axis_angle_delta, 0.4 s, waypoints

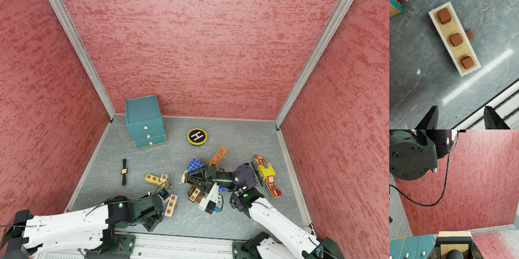R 177 -14 324, -2 100 10, 7 -9 99, 30. L 102 118 84, 22 -28 -93, -62 -78 9, 49. Camera -78 -48 896, 63 3 -77, 6 -100 1

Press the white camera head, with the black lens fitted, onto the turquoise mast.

right rotation: 0.58 -0.80 -0.14 0.2; gripper: 0.0
left position: 1.0 -2.1 0.0; rotation: 0.12 -0.12 0.99 20.8; gripper: 5.0
